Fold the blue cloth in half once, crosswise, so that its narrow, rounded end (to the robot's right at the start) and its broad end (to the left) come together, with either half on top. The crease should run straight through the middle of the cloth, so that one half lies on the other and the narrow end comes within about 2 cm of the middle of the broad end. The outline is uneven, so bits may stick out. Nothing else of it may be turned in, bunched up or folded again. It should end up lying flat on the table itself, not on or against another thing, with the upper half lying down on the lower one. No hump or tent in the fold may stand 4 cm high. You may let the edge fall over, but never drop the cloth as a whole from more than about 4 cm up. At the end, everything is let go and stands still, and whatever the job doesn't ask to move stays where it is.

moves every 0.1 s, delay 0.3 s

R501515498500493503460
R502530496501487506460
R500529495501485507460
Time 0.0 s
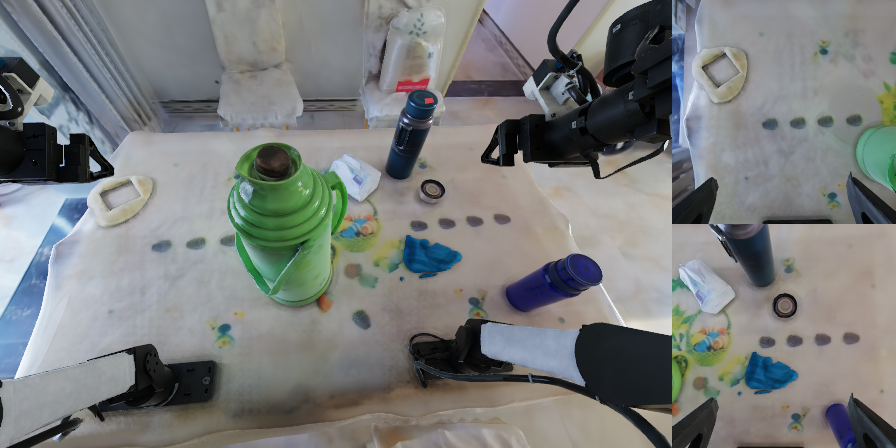C559 R578585331494589546600503508082 L407583315498588548600499507092

R496526494503481509474
R494526495506478510485
R493522495506480509500
R492524496506478509500
R494527497507477510500
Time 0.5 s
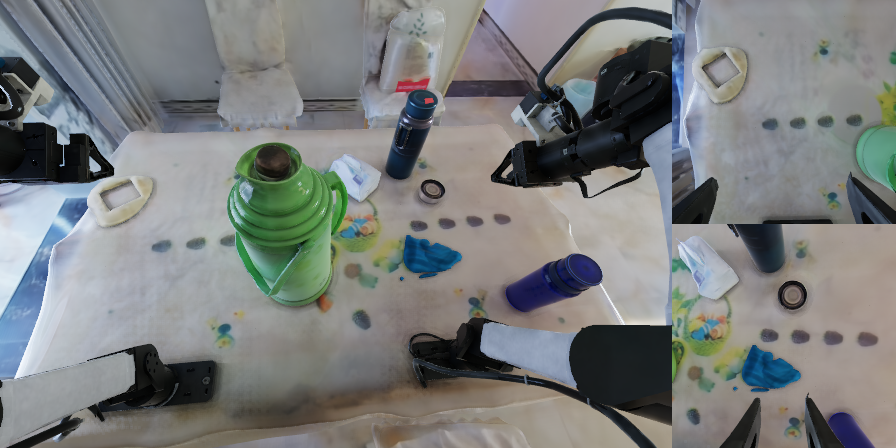C559 R581599330481589541597512520027 L407583315498588548600499507092

R495524497506480509500
R495528498506479510500
R496531499507478511500
R496527499506481510500
R496528500507480510500
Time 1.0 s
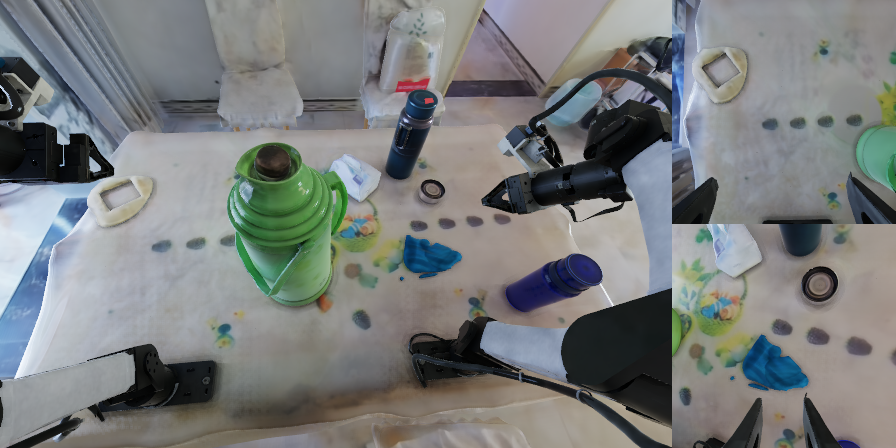C559 R581611327463585536589521541027 L407583315498588548600499507092

R497529500508479510500
R498526499507482509500
R499529499507481510500
R499531498508480511500
R499527498507483510500
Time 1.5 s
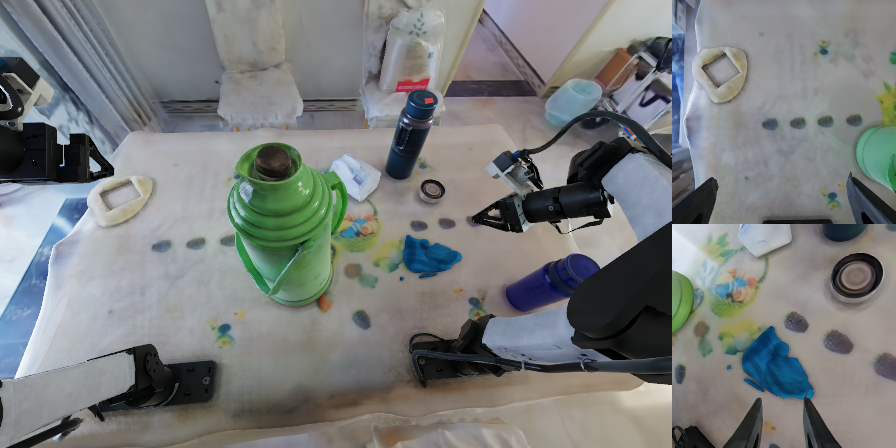C559 R581626326445579525574533559027 L407583315498588548600499507092

R499528497508482509500
R500525498508483509500
R500526498507484510500
R500516500507489507500
R502510503508491505500
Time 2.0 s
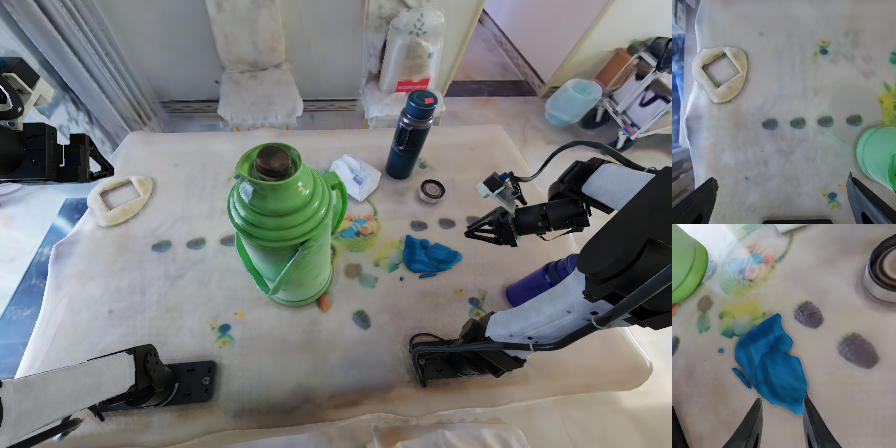C559 R582639325432572513555538575027 L407583315498588548600499507092

R503508504507493504500
R504510504506493505500
R504509505505494504500
R505506505505495503500
R505505505505496503500
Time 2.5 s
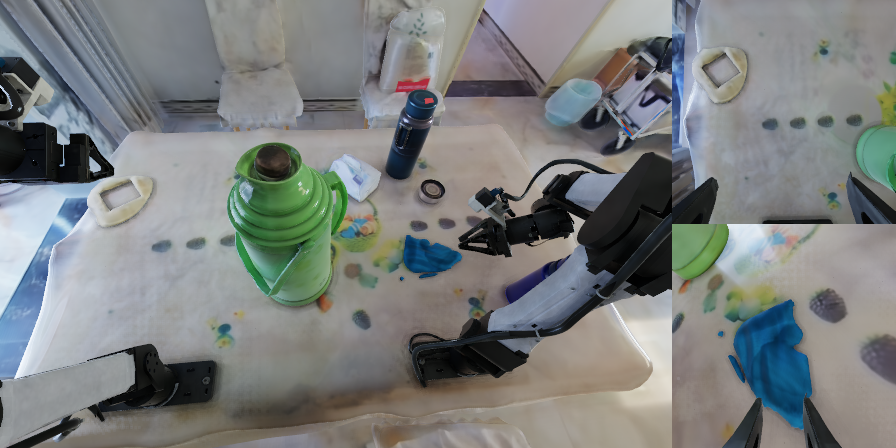C559 R582647323425566504541541582027 L407583315498588548600499507092

R505506504504497503500
R505507504504497503500
R505506504504497502500
R504502504503498501500
R505500505503499501500
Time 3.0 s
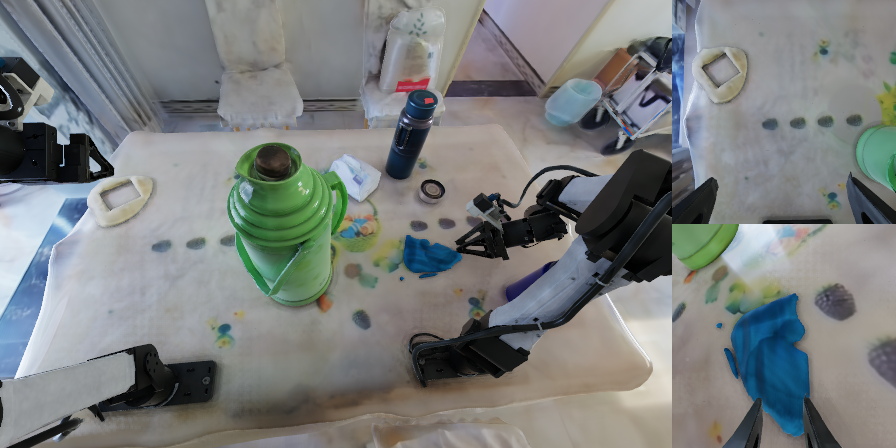C559 R582651323422563501533540585027 L407583315498588548600499507092

R505499505
R504499504
R504499504
R504499504
R503499504
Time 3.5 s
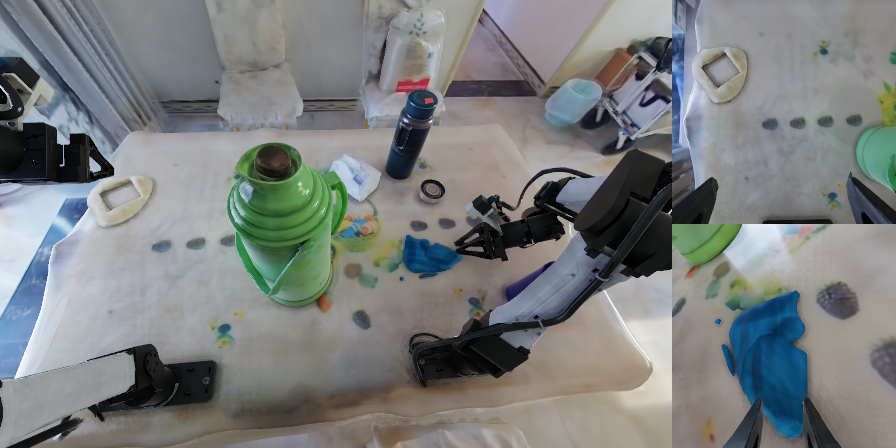C559 R582652323422562500531539587027 L407583315498588548600499507092

R501499502
hold
hold
R501503500
R501505498
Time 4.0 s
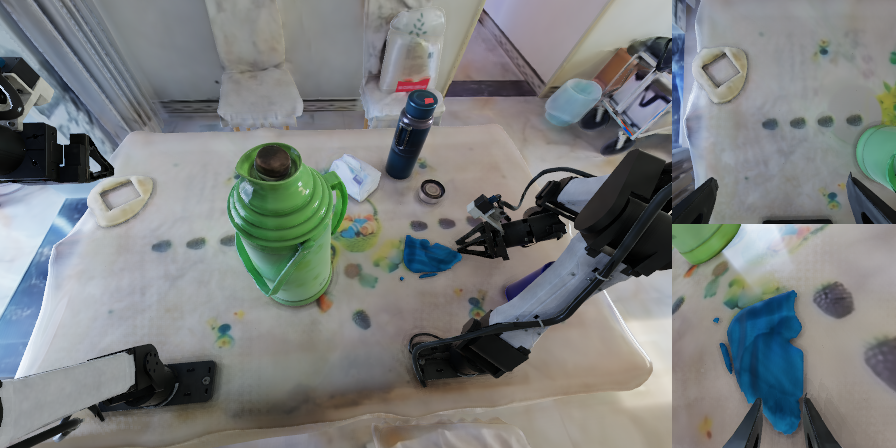C559 R583652323422562501531539587027 L407583315498588548600499507092

R502507496
R501508496
R500510496
R498511496
R497510495
R496507494
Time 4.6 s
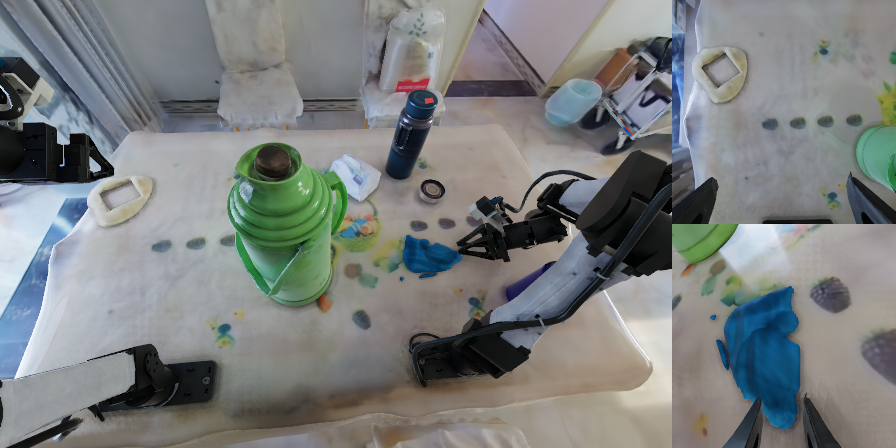C559 R584653323422562502532537587027 L407583315498588548600499507092

R496505494
R496504494
R496504494
R496504494
R497503495
R498502496
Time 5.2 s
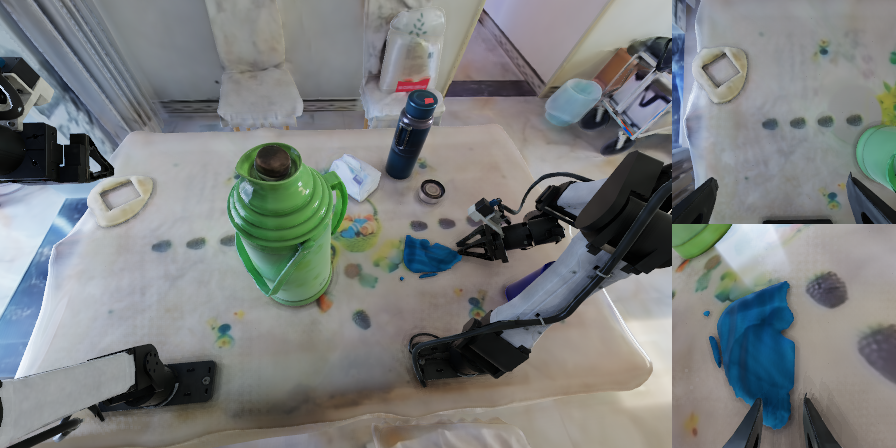C559 R584655323421562502532537587027 L407583315498588548600499507092

R499501498
hold
hold
hold
R500500499500500500495
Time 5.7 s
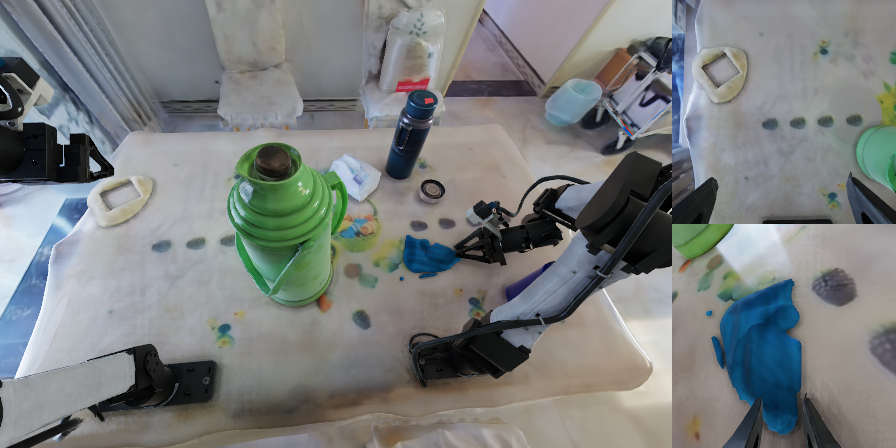C559 R584656322421561502531538587027 L407583315498588548600499507092

R500500499500500500495
R500500500500500500494
R501500500501500499494
R501500500501500499494
R500499500500500500494
R500499500500500500494
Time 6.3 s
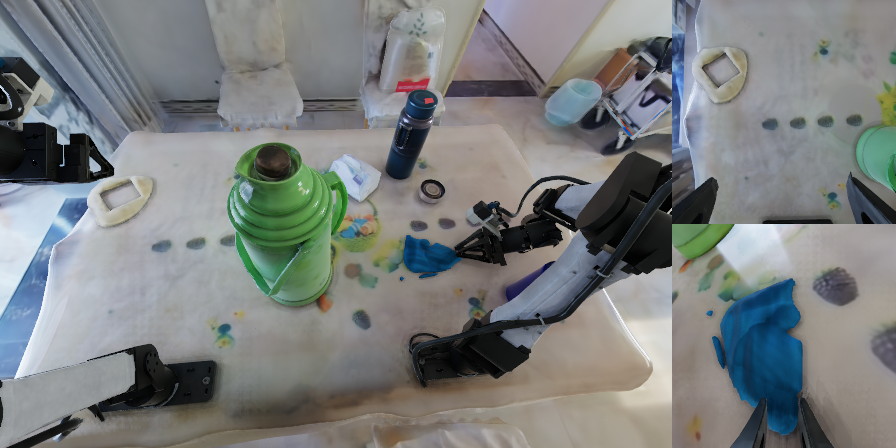C559 R584656322421561502532538587018 L407583315498588548600499507092

R500499501500500500495
R500499501500500500495
R500499501500500500495
R500499501500500500495
R500499501500500500507
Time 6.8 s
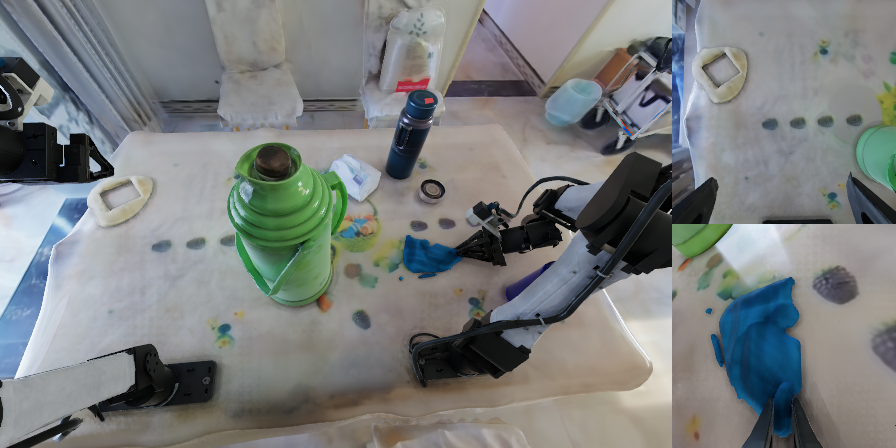C559 R584656322421561502532538587011 L407583315498588548600499507092

hold
hold
hold
hold
R509496501501500492500
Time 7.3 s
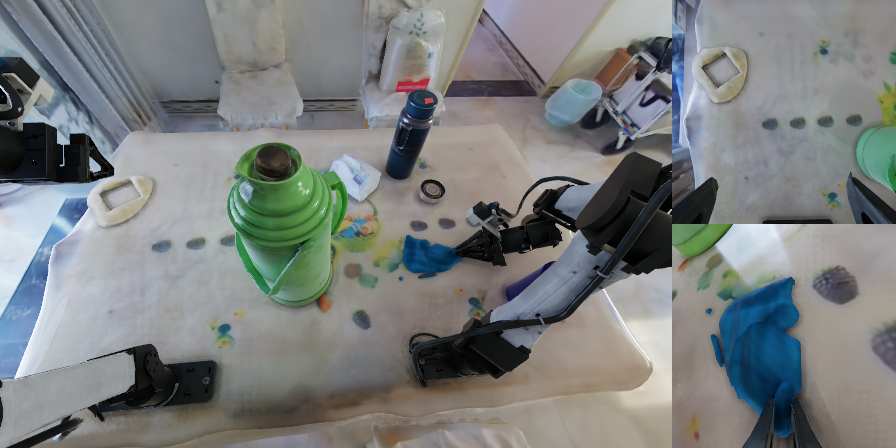C559 R584656322421561501532538587011 L407583315498588548600499507092

R518493501501500484500
R526488502501500477500
R529484502501501473500
R529483501500501472500
R527482500499501473500
R523481500499502473500
R519480502500501472500
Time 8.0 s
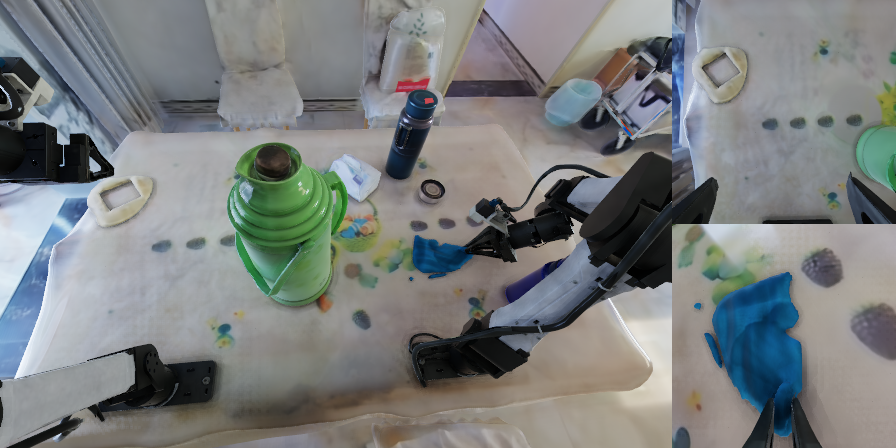C559 R591652323438579503539527588011 L407583315498588548600499507092

R510480502500501472500
R503481499500502473500
R495485496499503473500
R491488494498504474500
R488489495499505473500
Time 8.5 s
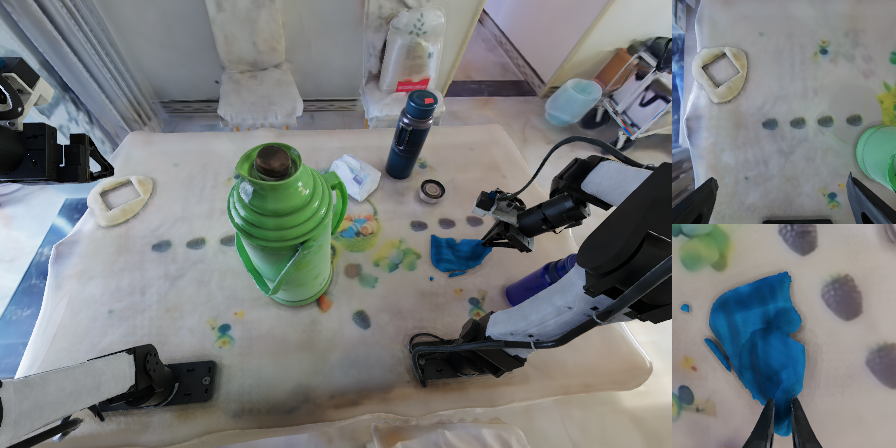C559 R596643324468595504544511589011 L407583315498588548600499507092

R488491495499506473500
R488492495500507473500
R489493496501507472500
R489496496502508472500
R490497497503508471500
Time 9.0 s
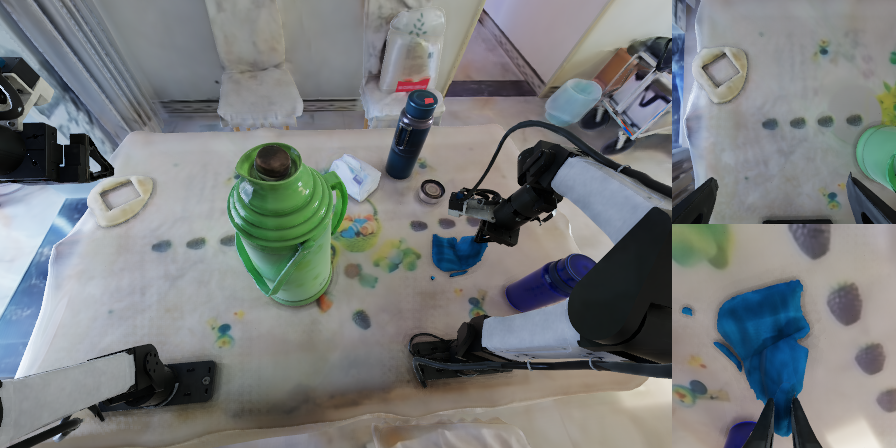C559 R586638322503600503542496591011 L407583315498588548600499507092

R491499498504508471500
R491501499505508471500
R492507498505508470500
R493512498504508470500
R494516498505507470500
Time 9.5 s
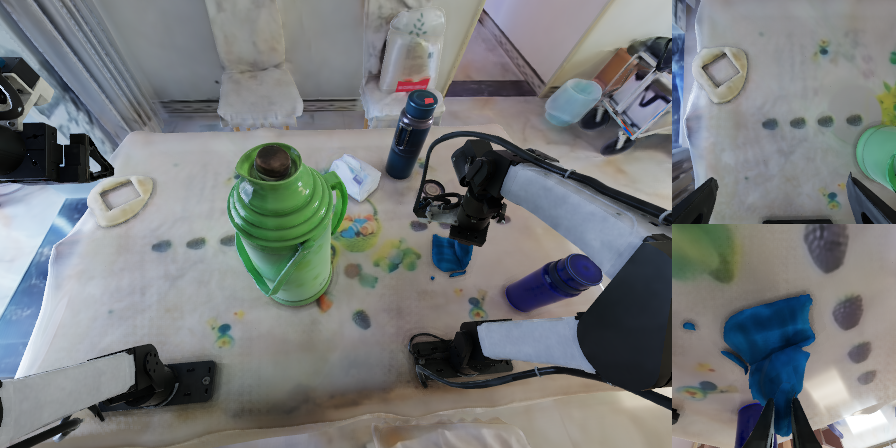C559 R576638322535594506537480591011 L407583315498588548600499507092

R495517500507507470500
R500511501507506479500
R501510502508505485500
R499508503508503489500
R498510502505502490500
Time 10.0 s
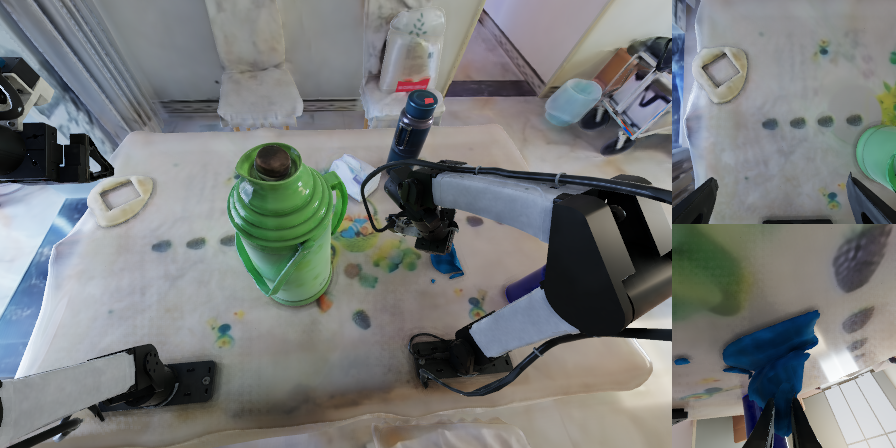C559 R570645321562578504532470590011 L407583315498588548600499507092

R496509502504501493500
R495506503505501496500
R494505503505500497500
R495503504504500498500
R495503504504500498500
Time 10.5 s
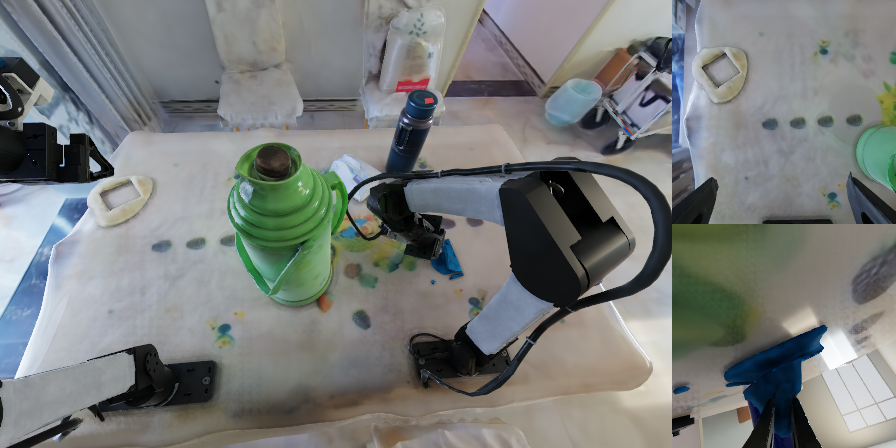C559 R568648320568573504532466588011 L407583315498588548600499507092

R493503505503500498500
R491504505503500498500
R491503505503500499500
R493502506504501500500
R494502506504501500500
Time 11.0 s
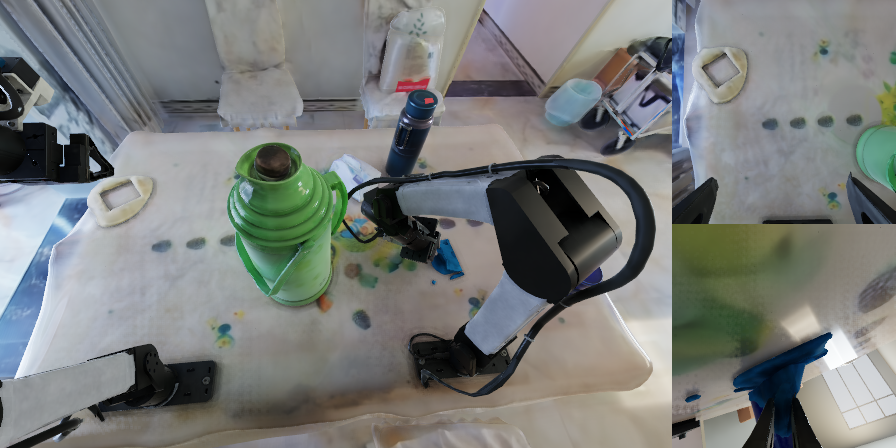C559 R566650320570572505530465588011 L407583315498588548600499507092

R495502506503500500500
R495501505
R496501506
R496501506
R497501505
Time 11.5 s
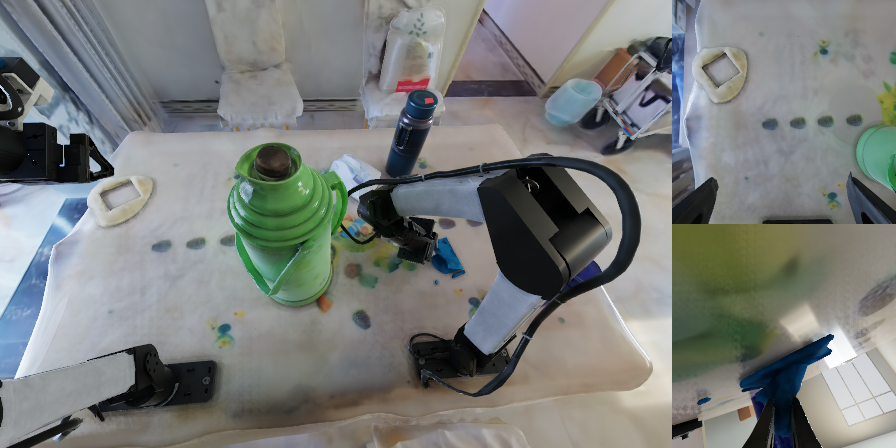C559 R565650320570571505531464588011 L407583315498588548600499507092

R498500504
R499499503
R499499502
hold
hold
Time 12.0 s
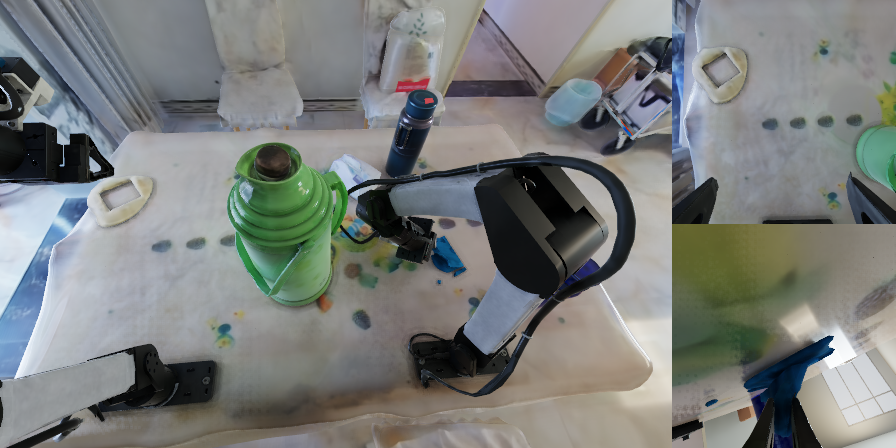C559 R565650320570571506531463588011 L407583315498588548600499507092

hold
hold
hold
hold
hold
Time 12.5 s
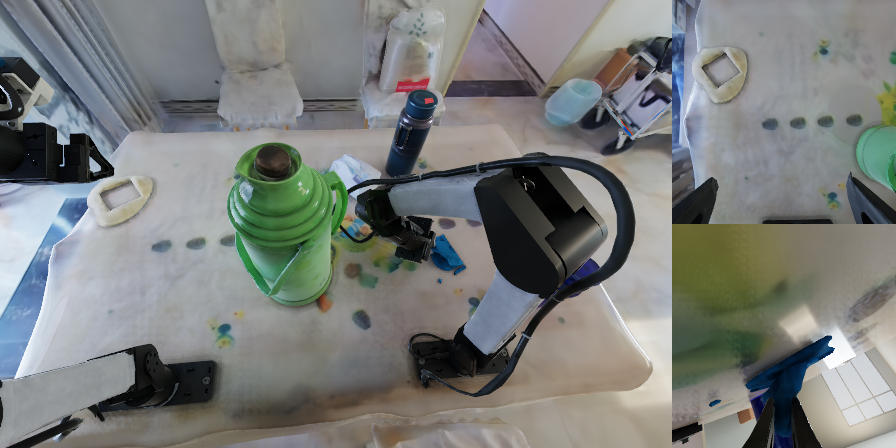C559 R564650321570571507531462587011 L407583315498588548600499507092

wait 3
R499500500500500501540
R497499500500500501540
R493496500500500505530
R489493499499501508510
R486481497499501515505
R483468497499500521500
R483452497499500525500
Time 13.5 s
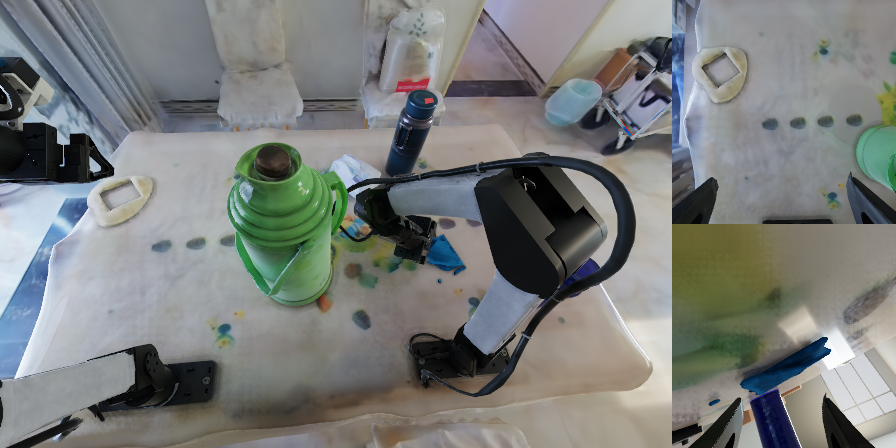C559 R563650322568573507531462587059 L407583315498588548600499507092

R485445497498499527500
R491446496497499527500
R493448496497498527500
R494467495497498519500
R493485495497497513500
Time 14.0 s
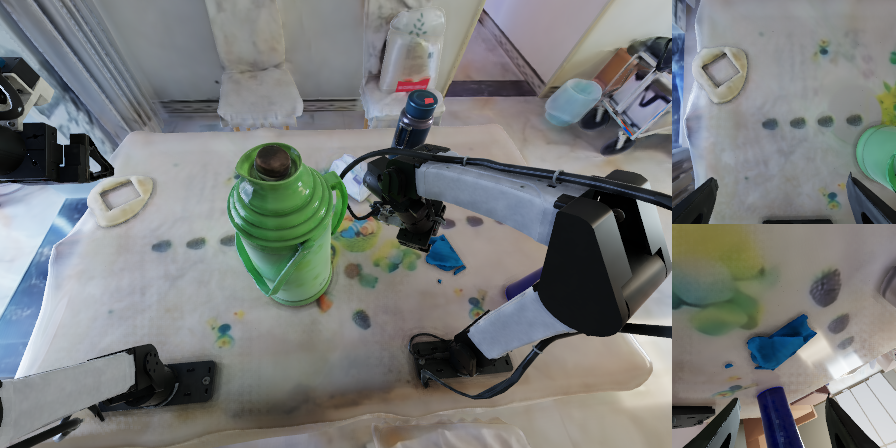C559 R558629322545589507543472586059 L407583315498588548600499507092

R495498493496497507500
R498499493497498505500
R500498494498499504500
R500498495498500503500
R500497495
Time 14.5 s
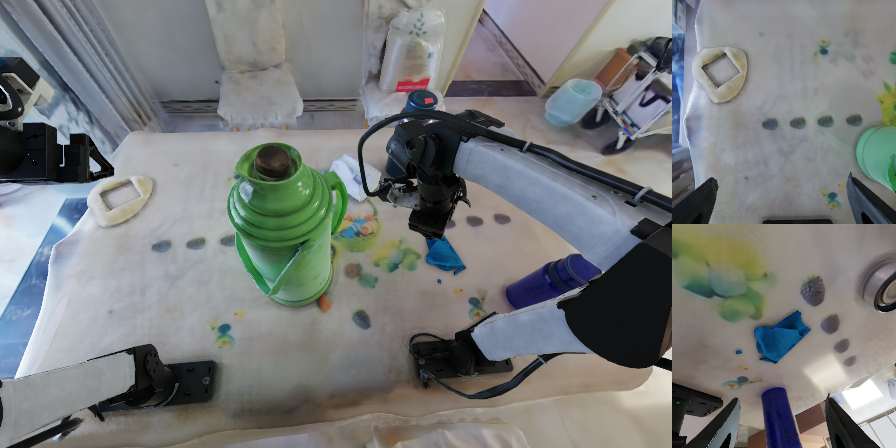C559 R557624322535594507543477587059 L407583315498588548600499507092

R500497497
R500498499
hold
hold
hold
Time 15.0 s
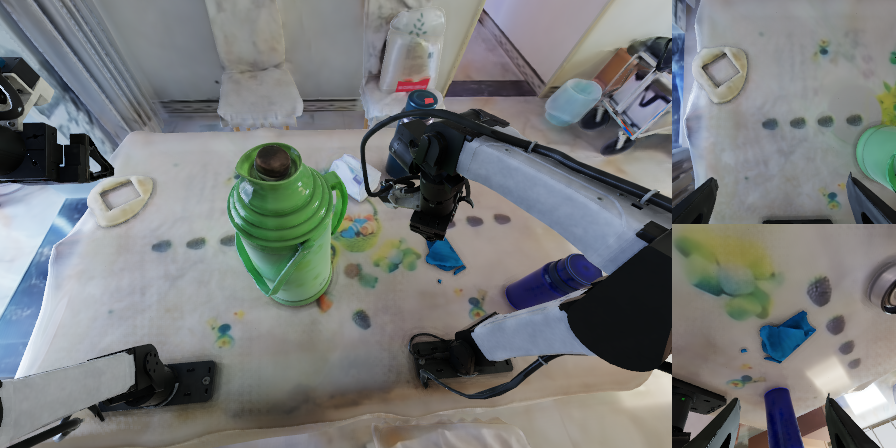C559 R557623321532595506544480588059 L407583315498588548600499507092

hold
hold
hold
hold
hold
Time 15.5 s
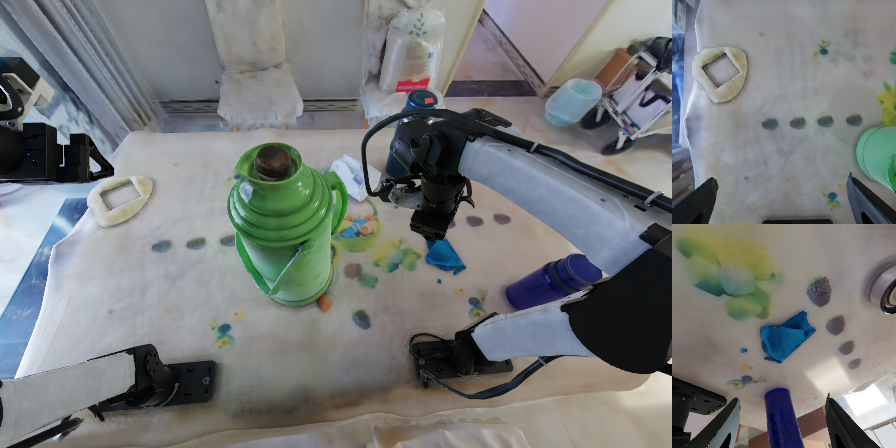C559 R557623321532595505544480588059 L407583315498588548600499507092

hold
hold
hold
hold
hold
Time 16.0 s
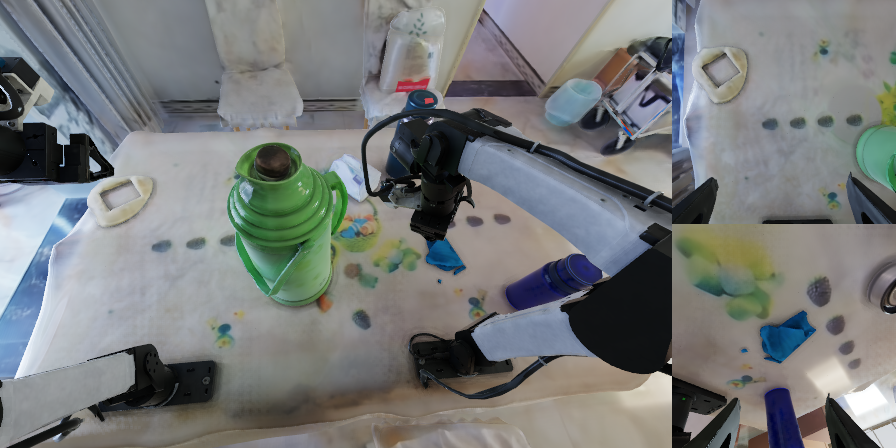C559 R557623321532595505544480588059 L407583315498588548600499507092

done
